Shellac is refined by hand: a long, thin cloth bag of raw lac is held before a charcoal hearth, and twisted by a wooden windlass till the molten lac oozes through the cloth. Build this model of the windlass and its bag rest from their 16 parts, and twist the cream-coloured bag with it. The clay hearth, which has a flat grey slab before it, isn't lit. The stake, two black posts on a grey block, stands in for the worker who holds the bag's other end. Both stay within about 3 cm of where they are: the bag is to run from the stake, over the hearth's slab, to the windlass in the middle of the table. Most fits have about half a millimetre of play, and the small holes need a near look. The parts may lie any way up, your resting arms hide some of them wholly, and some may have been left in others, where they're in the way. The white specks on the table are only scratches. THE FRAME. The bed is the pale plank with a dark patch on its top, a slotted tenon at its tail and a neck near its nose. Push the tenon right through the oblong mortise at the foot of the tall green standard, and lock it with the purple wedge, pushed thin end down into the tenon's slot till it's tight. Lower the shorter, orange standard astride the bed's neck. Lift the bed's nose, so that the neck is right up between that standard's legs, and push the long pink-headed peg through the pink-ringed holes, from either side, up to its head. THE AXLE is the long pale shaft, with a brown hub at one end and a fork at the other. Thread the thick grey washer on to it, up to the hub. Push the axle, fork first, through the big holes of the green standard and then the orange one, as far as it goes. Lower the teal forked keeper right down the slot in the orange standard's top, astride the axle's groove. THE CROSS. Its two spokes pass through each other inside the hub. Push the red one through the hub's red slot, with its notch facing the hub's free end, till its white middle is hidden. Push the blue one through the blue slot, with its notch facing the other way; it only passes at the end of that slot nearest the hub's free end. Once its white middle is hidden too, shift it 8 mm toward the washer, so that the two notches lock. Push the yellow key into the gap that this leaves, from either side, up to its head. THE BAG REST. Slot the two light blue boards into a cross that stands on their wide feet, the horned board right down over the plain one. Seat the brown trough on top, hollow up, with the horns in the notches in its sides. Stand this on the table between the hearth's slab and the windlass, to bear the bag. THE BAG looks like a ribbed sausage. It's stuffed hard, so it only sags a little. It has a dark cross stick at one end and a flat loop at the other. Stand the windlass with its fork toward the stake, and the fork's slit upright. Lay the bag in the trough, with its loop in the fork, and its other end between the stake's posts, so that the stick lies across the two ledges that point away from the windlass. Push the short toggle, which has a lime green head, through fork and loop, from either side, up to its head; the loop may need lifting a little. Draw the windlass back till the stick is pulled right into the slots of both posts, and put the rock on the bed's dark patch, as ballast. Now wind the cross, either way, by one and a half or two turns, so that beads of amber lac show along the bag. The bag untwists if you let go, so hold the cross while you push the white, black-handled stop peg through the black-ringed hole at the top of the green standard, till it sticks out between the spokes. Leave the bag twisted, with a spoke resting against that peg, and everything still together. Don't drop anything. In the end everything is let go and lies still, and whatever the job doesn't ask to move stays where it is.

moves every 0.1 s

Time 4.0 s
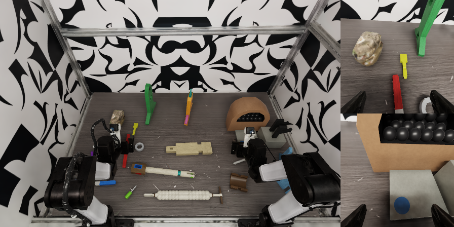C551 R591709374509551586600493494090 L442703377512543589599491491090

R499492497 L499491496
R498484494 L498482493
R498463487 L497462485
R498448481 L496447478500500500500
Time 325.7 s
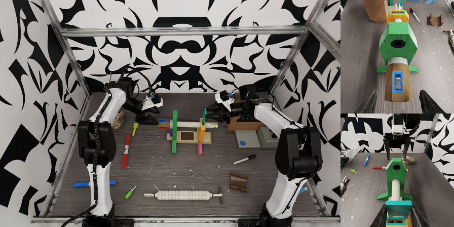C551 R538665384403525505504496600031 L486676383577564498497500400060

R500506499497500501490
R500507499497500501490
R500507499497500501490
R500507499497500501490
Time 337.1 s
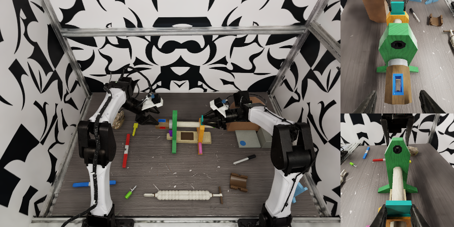C551 R536678384405531503504501600031 L486676383577564498497500400060

R499498499
R501501500
R502503500
R503506501
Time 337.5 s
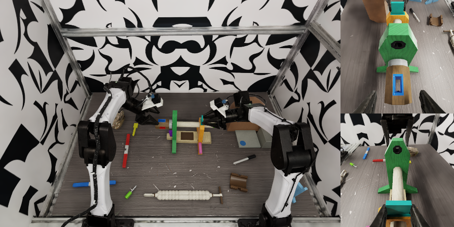C551 R536678384405530503504501600031 L486676383577564498497500400060

R503506501501501500490
R503506501
R502506501
R502505501
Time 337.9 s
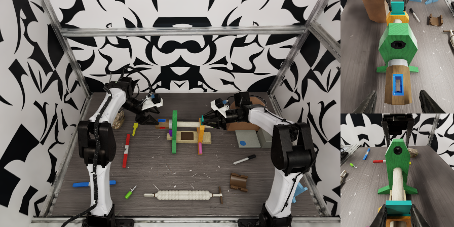C551 R537678384404528503503500600031 L486676383577564498497500400060

R502505501
R502505501
R502505501
R502505501
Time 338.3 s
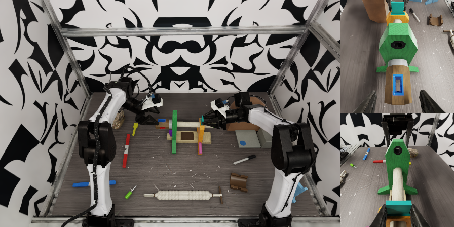C551 R537678384404528503503500600031 L486676383577564498497500400060

R502505501
R502505501
R502505501
R502505501
R502505501
R502505501
R499503500500500499490
R497501499
R498501499500500500514
R498501499500500500512
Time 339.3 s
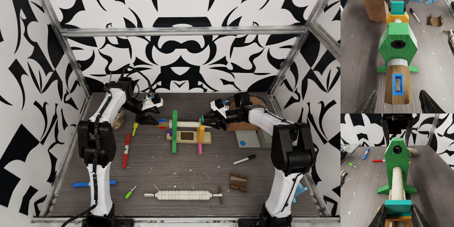C551 R537678384404529504504499600038 L486676383577564498497500400060

R498500499500499500509
R498497498
R498497497
R498497497
R507494498
R514492499
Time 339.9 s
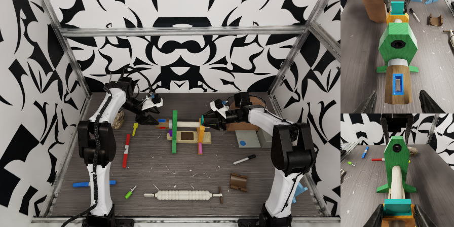C551 R537679384405530504504500600042 L486676383577564498497500400060

R515491500499500501500
R517489500
R517487500501500503500
R516485501501499504500
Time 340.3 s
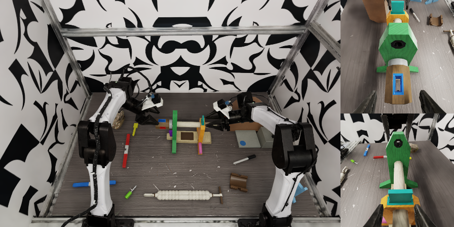C551 R541679383406533504504502600042 L486676383577564498497500400060

R514484502502499504500
R511483502503499505500
R510483500502499505500
R510483501502499505500
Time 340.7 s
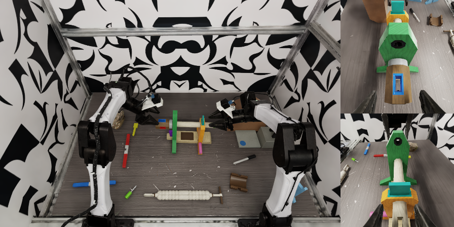C551 R544678383406534503504502600042 L486676383577564498497500400060

R510481502503499505500
R508483502503499506500
R505485502502499506500
R503486502502499506500
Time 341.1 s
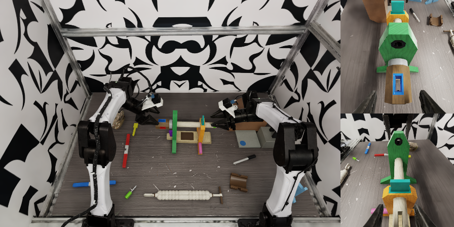C551 R546678383406534503504501600042 L486676383577564498497500400060

R502485503502500506500
R502484504502500506500
R502484504503500506500
R501485504503500506500
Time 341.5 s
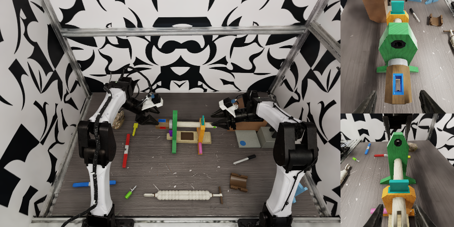C551 R547676383406533503504501600042 L486676383577564498497500400060

R500488502502500505500
R499492501501499504500
R499494500
R500496500
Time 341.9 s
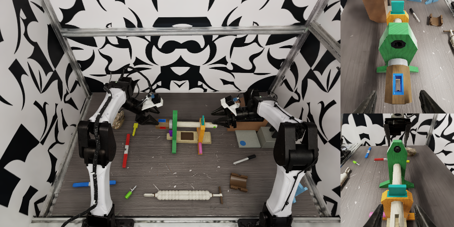C551 R546673384404529503503499600042 L486676383577564498497500400060

hold
R501503499
R501503499
R500503500
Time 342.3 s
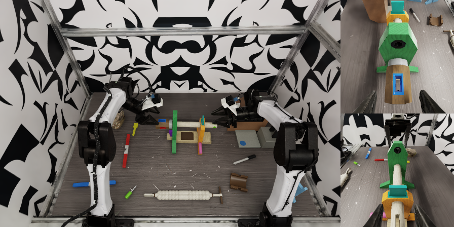C551 R547673384404528503503499600042 L486676383577564498497500400060

R500503500
R500503500
R500502500
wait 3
L497498497500496500500
L494496495500492500500
L487491489500485501500
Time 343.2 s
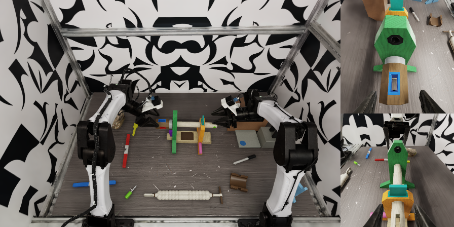C551 R547674384404528503503500600042 L485679381577564498500496400060

L483480488502479502500
L477475489503474503500
L474475493503471503500
L473481496502470503500
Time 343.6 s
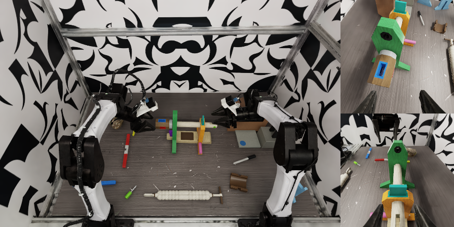C551 R547674384404528503503500600042 L480672373575565514522495403060

L473486496501470504500
L473489496500469504500
L472490495500469504500
L471494495501468504500
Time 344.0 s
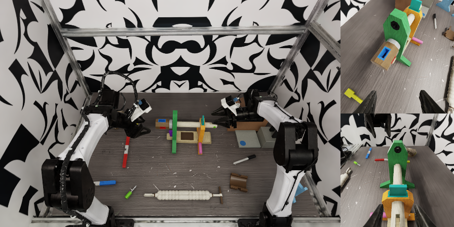C551 R547674384404528503503500600042 L474669367567568531548493412060

L470498495501468504500
L470505495501468504500
L469508496501467504500
L469517496501467504495
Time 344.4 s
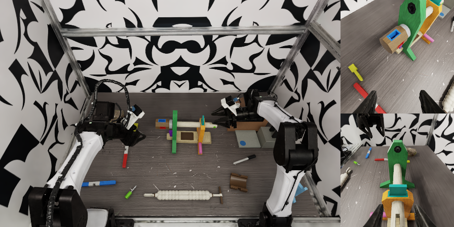C551 R547674384404529503503500600042 L467673361554571545570492429059

L470524496502468505495
L471529497503469505495
L471530500503471504495
L477520504505476504495
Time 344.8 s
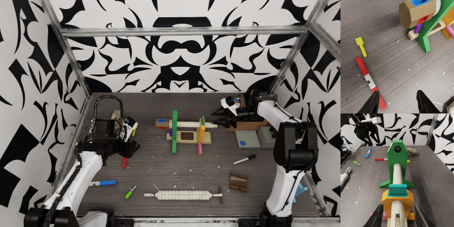C551 R547674384404529503503500600042 L459685355538576553587491451051

L477519505506476504495
L477520504507476504495
L478519503507478504495
L477520502506477504495
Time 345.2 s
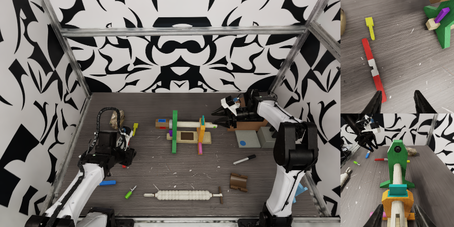C551 R547674384404529503503500600042 L455696351525578557595493468044

L478517504507477504495
L478516503507478503495
L483507507507483503500
L484503509508485503500
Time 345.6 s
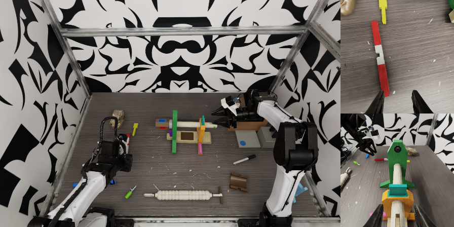C551 R547674384404529503503500600042 L451704348514579559599495484038

L486501509508487503500
L486505506507487503500
L487504505506488503500
L489500507507490503500
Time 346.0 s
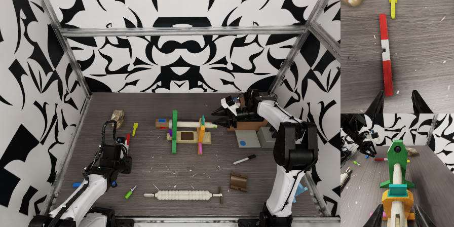C551 R547674384404529503503500600042 L448708347508580560600496492038

L490498508507491503500
L490499507507491503500
L490500506506491503500
L490501506506492503500
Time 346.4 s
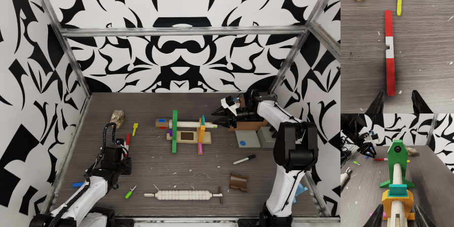C551 R547674384404529503503500600042 L447710346504579561600497498038

L491498507506493502500
L492496508506495502500
L493494508506495502500
L493494508505496503500
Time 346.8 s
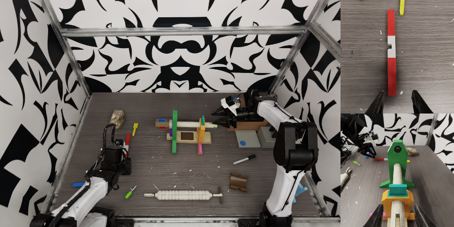C551 R547674384404529503503500600042 L447710346503579562600496500038

L494494507505496503500
L494494507505496503500
L495495506504497502500
L497497505503498501500
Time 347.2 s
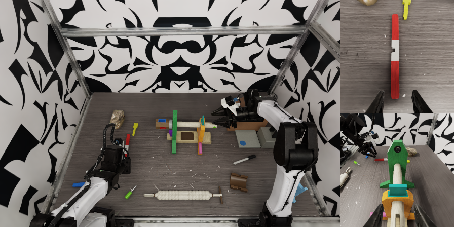C551 R547674384404529503503500600042 L445709348500577564600498502038

L498498503
hold
hold
hold
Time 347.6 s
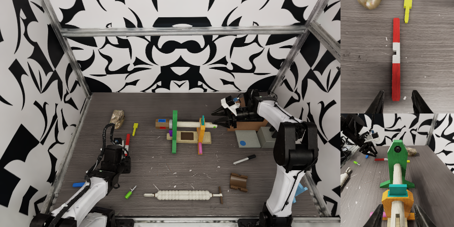C551 R547674384404529503503500600042 L445709348499576565600499503038

hold
L499506503
L497510507
L497516511
L498516514
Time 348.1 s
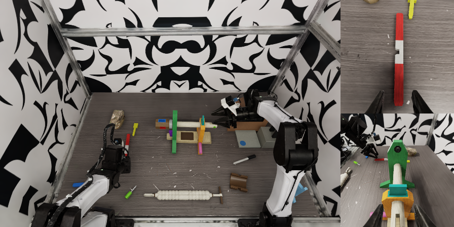C551 R547674384404529503503500600042 L444713350497578563600500505038

L500512516502501500500
L501507516503502500500
L501504514504502499500
L501503513503502499500
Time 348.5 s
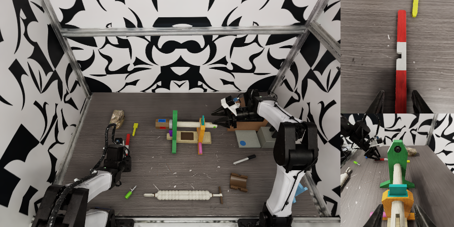C551 R547674384404529503503500600042 L443717353496577563600500505038

L501504511503502499500
L502505510
L502504509
L502504508
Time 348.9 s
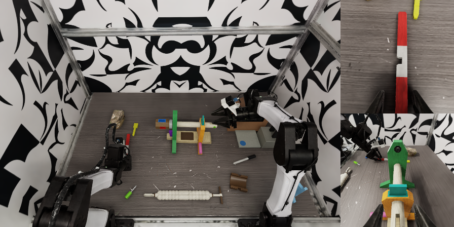C551 R547674384404529503503500600042 L443719355496576564600500506038

L502502506
L502501504
L502500503
L502501502
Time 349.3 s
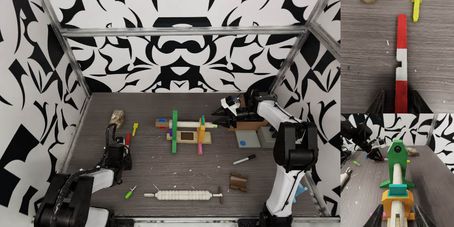C551 R547674384404529503503500600042 L443719356497575566600500506038

L501501501
L501501501
hold
hold
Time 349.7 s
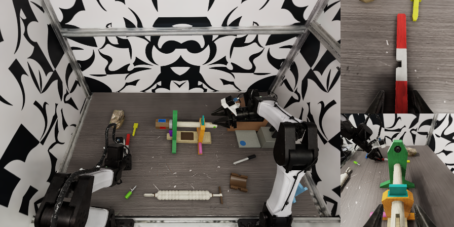C551 R547674384404529503503500600042 L443719356498576565600499504038

hold
hold
L501500500499500500468
L501500500499500500468
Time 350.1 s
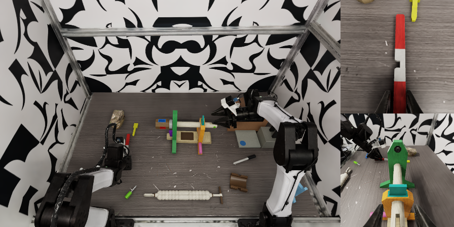C551 R547674384404529503503500600042 L443719356498576566600499503018

L501501500499500500485
L500500500499499500491
L500500500499499500491
L500500500499500500491
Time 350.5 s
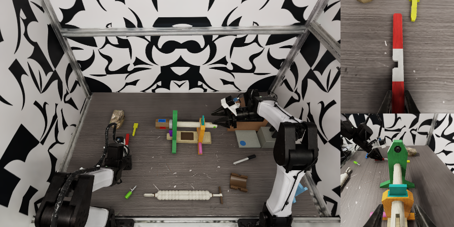C551 R547674384404529503503500600042 L443719357498576565600499503015

hold
hold
hold
hold
L500491499
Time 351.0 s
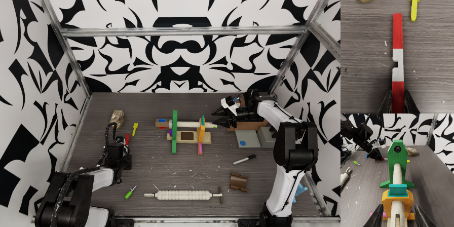C551 R547674384404529503503500600042 L443719357498576565600499503015

L500482499
R491496500500500498500 L508471495
R482493499500500497500 L517463493
R478490500500500496500 L520465490501501500490
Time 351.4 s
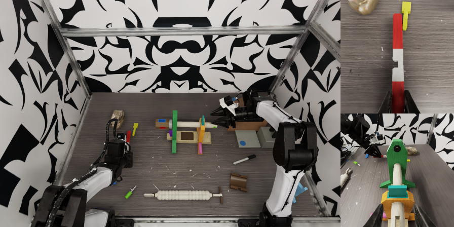C551 R544675384405530502503502600042 L448710356501575566600498501015

R469483499501500494500 L523474484
R465474500502501492500 L524482480498498501490
R462468501503502491500 L528484478497498501490
R471468504505503493500 L518486484499496501490
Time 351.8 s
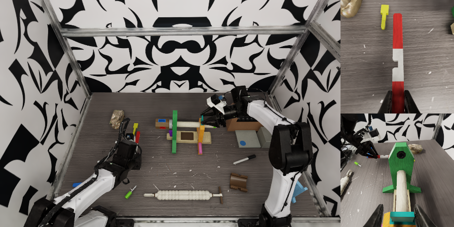C551 R533673382407538499501505600042 L459704350505577564600498495015

R471471504505503493500 L517483486501495501490
R468475505504503493500 L519482485501494501490
R463476506504503492500 L526478484502496501490
R469479505504503494500 L518480489503495500490
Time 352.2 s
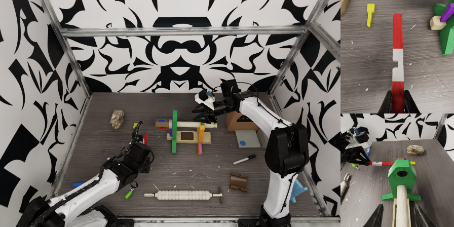C551 R522667382410545499501503600042 L469700345506578563600498493015

R475499505502504494540 L516481489502494500490
R479520507501504494540 L518482487502494501490
R478531509501504494523 L525479485502495501490
R482530508501503495500 L518484489502495501490
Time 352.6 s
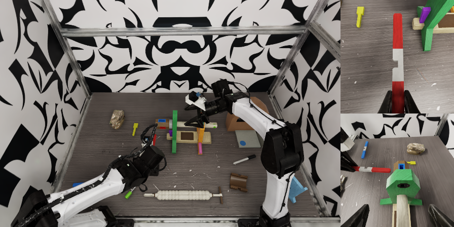C551 R515672382413550500502503600083 L479694340508578562600497491016

R488520506501502497500 L514485490502494501490
R495505507503502499500 L513486490502494502490
R498498507504502500500 L516485490502495502490
R499497506503502500500 L515485492502496501490
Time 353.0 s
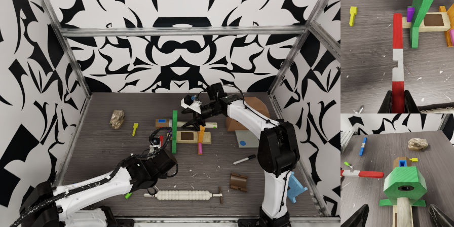C551 R513675382415552500502504600084 L487690336508578562600497492016

R499497505503502500500 L508488494503495502490
R499497505503501501500 L501492497503495502490
R499497504 L497494504503496502490
R499498502 L495495511503496502490
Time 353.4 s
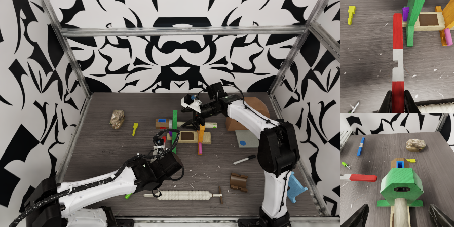C551 R512675383414552502503502600084 L490689334506579562600497493016

L497494513503497502490
L498494514503497501490
L499494514503498501490
L500494514503499501490
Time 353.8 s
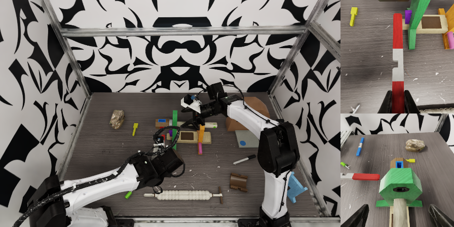C551 R512675384414551502504501600084 L490689337504579561600499495016

L502494514503500500490
L502494511504500500490
L502494508503500499490
L502494506503500499490
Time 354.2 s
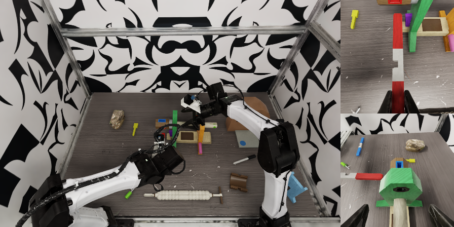C551 R512675384414551502504501600084 L490688339503578562600499495016

L501494505
L501495505
L501495505
L501495505
L500496504
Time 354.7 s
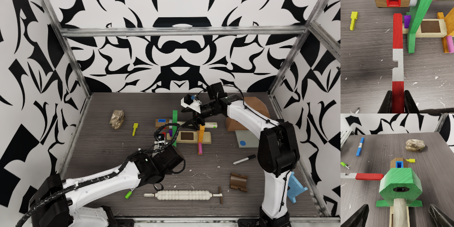C551 R512675384414551502504501600084 L490688339504578563600498495016

L500497503
L499498502
L498498501
L498499501
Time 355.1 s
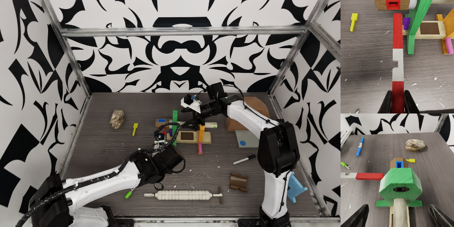C551 R512675384414551502504501600084 L490687340504577564600498495016

hold
hold
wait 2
R494502501
R488504502
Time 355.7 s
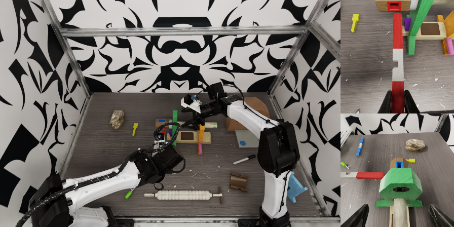C551 R512675384414551502504501600084 L490687340504577564600499496016

R485506504501501500500
R486507505
R487509507
R490512508
